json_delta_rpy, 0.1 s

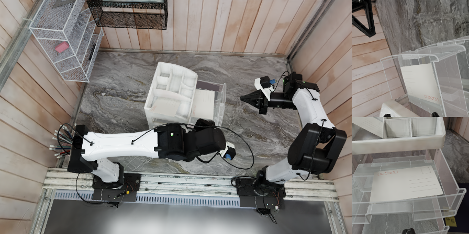R 299 -204 228, 20 94 -28, 97 -22 -5, 0. L 146 -59 271, 68 -43 -59, -49 33 -80, 34. Camera -166 42 934, 47 2 -88, 4 -100 0

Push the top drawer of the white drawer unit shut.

{"right": {"position": {"x": -9.7, "y": 6.3, "z": -7.3}, "rotation": {"roll": -0.2, "pitch": -0.3, "yaw": -0.8}}}
